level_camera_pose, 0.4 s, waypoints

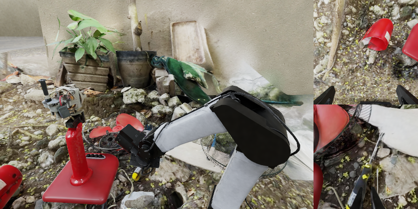R -45 495 450, -6 77 63, 99 11 -4, 14. L -523 261 154, -21 90 38, 88 1 47, 95. Camera 571, 0 49 87, 100 0 0
R489624362494577563599511496014 L369565289479590538588501547095

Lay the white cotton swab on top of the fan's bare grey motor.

R491630363498578563599509492014
